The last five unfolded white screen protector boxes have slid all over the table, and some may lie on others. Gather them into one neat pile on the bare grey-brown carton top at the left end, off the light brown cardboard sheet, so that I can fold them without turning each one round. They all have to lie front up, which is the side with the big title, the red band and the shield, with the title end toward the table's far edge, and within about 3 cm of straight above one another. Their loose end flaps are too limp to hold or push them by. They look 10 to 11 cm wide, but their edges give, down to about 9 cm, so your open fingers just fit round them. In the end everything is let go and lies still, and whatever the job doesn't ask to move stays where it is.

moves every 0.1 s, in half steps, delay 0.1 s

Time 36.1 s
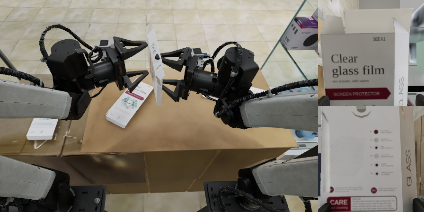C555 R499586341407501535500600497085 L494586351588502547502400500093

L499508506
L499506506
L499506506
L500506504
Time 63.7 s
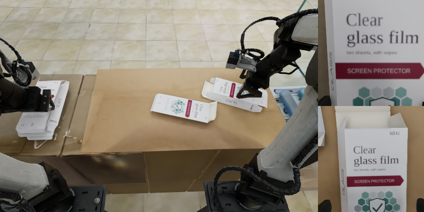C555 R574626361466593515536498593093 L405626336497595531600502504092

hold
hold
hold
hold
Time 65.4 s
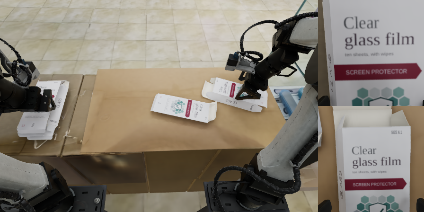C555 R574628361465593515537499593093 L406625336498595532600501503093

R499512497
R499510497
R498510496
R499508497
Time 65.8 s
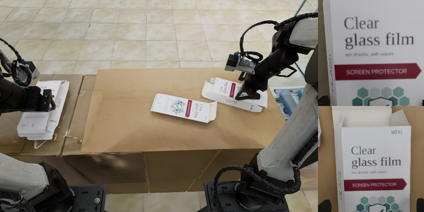C555 R574629361465593515537499593093 L406625336498595532600501503093

R500504500
R500502500
hold
hold
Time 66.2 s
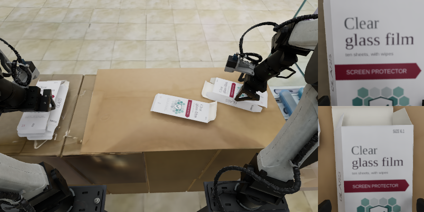C555 R574629361465593515537499593093 L406625336498595532600501503093

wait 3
R499508497497500501500 L498484499
R498516496495500501500 L498468499
R498516496495500501500 L498466499
R499516495495500501500 L499458502
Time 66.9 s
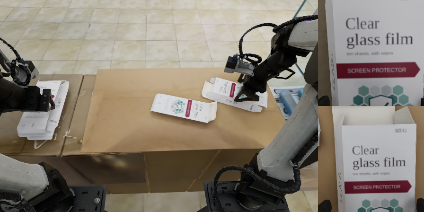C555 R574631360465593514537500593093 L406624336498595533600501503093

R499510497 L498456503
R499508497497500501500 L497456505
R499508497 L498460503
R501512498496500500500 L499466502
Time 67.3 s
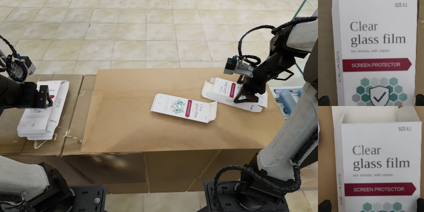C555 R573632360465593513537501593093 L405620336497594533600502503093

R504516500495498497500 L499466502
R506518501496498495500 L499468502
R509516501495498492500 L497472505
R510514499497498489500 L497478505
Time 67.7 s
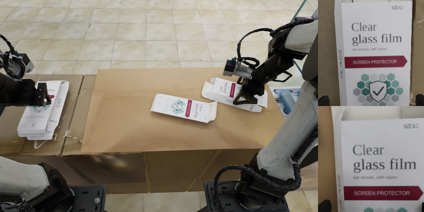C555 R573634360464593511537503593093 L406618336498595532600501503093

R510512499497498489500 L497480505
R508510498498500492500 L497482505
R508508498497500493500 L497480505
R507508497497500493500 L497484505
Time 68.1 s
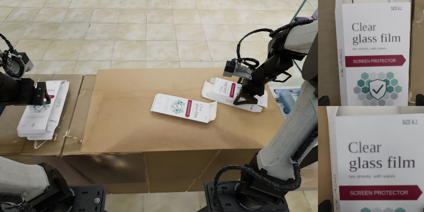C555 R574635360465593511537502593093 L406616336498595532600501503093

R507506497497500493500 L499492502
R505506496497500493500
R505506496496500495500
R502504497
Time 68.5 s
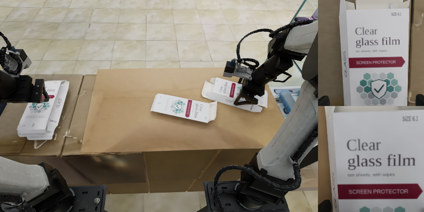C555 R575635360467594511537502593093 L405615336498595532600501503093

hold
hold
hold
hold
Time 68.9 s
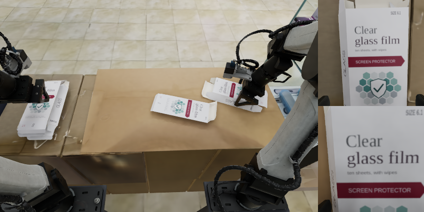C555 R575636360468594510536502593093 L405615336498595532600501503093

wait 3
R500498500500500500495
R500498500500500500495
R500498500500500500492
R500498500500500500492
R500498500500500500492
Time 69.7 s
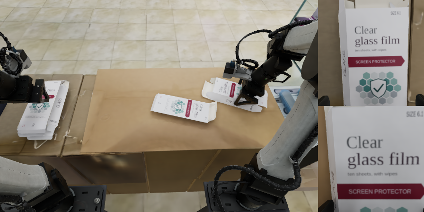C555 R575636360468594510536502593085 L405615336498595532600501503093

R500498500500500500492
R500498500500500500495
R500498500500500500495
R500498500500500500506 L518502501
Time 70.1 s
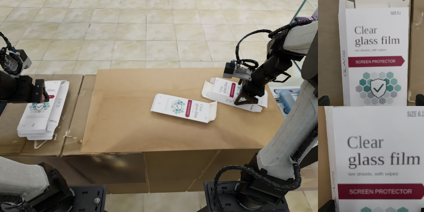C555 R575636360468594510536502593083 L405615336498595532600501503093

L537502504500504500500
L562502505500512500500
L585506502498520499500
L570514493495516497500
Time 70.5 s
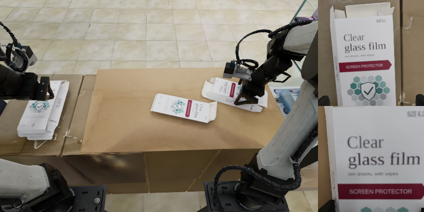C555 R575636360468594510536502593083 L411613339498594535600503498093

L573520488492522498500
L577520486492528498500
L569520486492526498500
L574516486492530498500
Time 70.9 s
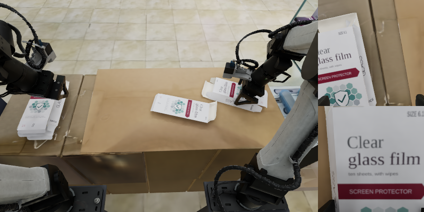C555 R575636360468594510536502593083 L422611341503593536599503484093

L580516488492534498500
L573516488494532499500
L576510490495536497500
L578506491497538498500
